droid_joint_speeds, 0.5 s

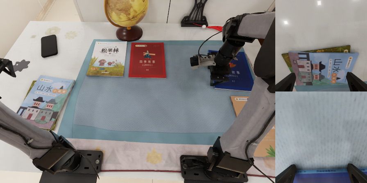R joints -11 116 82 -54 0 -96, 371 -298 11, 2 1 -100, 100 -9 2, 92. L joints 51 108 92 -73 2 -33, 228 506 105, 1 0 -100, 99 -11 1, 92. Camera -45 -5 545, 51 5 -86, 5 -100 -2

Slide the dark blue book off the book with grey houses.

[-0.01, 0.00, 0.00, 0.00, 0.01, -0.03, 0.00, 0.00, 0.00, 0.00, 0.00, 0.00, 0.00, 0.00]
